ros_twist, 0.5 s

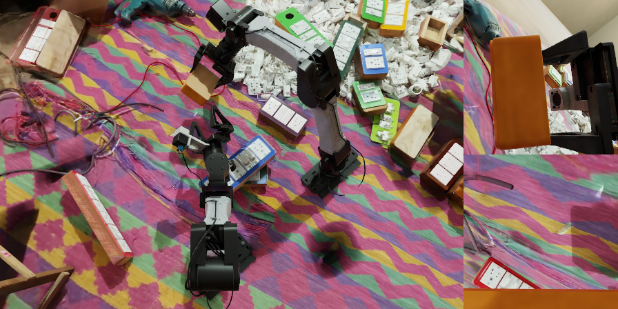R 444 -79 157, 14 66 -74, -83 -33 -45, 82. L 326 13 192, 90 -44 0, -28 -58 76, 95. Camera -26 212 1073, 24 -20 -95, -65 -76 0

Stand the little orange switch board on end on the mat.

right_twist: {linear: {x: 0.002, y: 0.000, z: -0.002}, angular: {x: 0.01, y: 0.01, z: 0.00}}
right_gripper: {position: 0.040}
left_twist: {linear: {x: 0.000, y: 0.000, z: 0.000}, angular: {x: 0.00, y: 0.00, z: 0.01}}
left_gripper: {position: 0.095}
